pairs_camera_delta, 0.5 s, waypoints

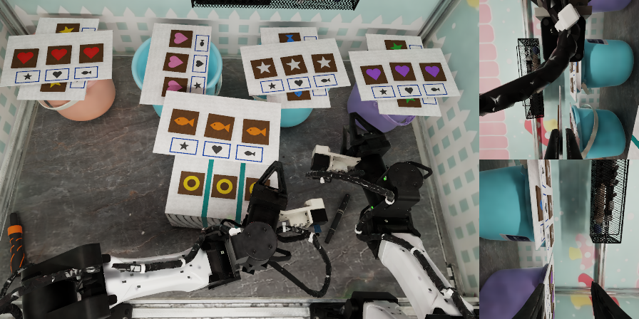R 241 -75 750, -23 -88 42, 5 -44 -90, 45. L 73 19 692, 28 -87 41, -6 42 91, 2. Camera 873, 5 -42 -91

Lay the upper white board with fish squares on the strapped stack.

R: position x=-36 y=-6 z=-13 rotation rx=+0.3 ry=+0.2 rz=+0.1 grip=-1 | L: position x=+1 y=+73 z=-7 rotation rx=-0.1 ry=+1.5 rz=+0.1 grip=-2
